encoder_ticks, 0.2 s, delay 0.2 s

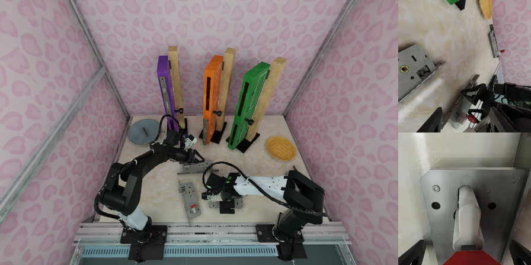R joints 60 96 53 -45 3 -29, 142 -69 16, 4 0 -100, 100 -2 4, 94. L joints -20 94 60 -25 53 -18, 300 53 143, 1 -85 -53, -30 -50 81, 50. Camera -111 59 883, 63 0 -78, -1 -100 0
2736,3142,2646,1537,2077,1720,94,1823,3123,2735,1760,2652,1845,50

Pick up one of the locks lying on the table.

2736,3142,2646,1538,2077,1720,52,1823,3123,2735,1760,2652,1845,49
